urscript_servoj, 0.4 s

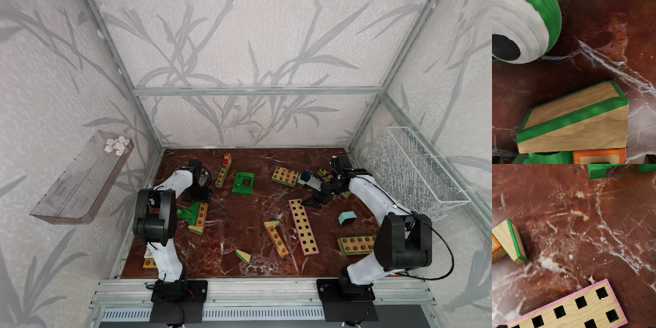R joints 2 91 68 -52 -39 -65, 323 -189 152, 18 64 -74, 96 -30 -2, 84. L joints -4 108 74 -50 1 1, 363 276 43, 10 -2 -99, -10 -99 1, 84. Camera -116 56 886, 64 0 -77, -1 -100 -1
servoj([0.0332, 1.5824, 1.1910, -0.9108, -0.6848, -1.1352]) # right
rq_move(26) # right
servoj([-0.0704, 1.8896, 1.2890, -0.8647, 0.0129, 0.0257]) # left
rq_move(25) # left

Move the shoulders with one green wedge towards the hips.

servoj([0.0323, 1.5903, 1.1889, -0.9096, -0.6813, -1.1350]) # right
rq_move(28) # right
servoj([-0.0756, 1.8658, 1.3229, -0.9008, 0.0082, 0.0126]) # left
rq_move(23) # left
